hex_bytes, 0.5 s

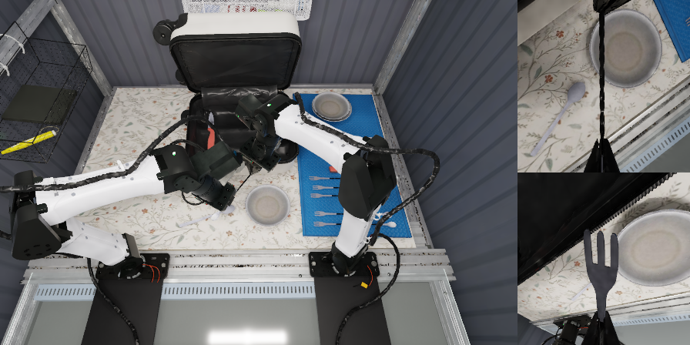R -11 683 415, -25 96 -8, 81 17 -56, 4. L -80 673 318, 30 94 16, 82 -17 -55, 3. Camera 827, 1 86 52, 100 -1 0

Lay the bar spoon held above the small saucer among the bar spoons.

7FB7FC8167F28017FFFFF7FF80A7F77E98107FBC30
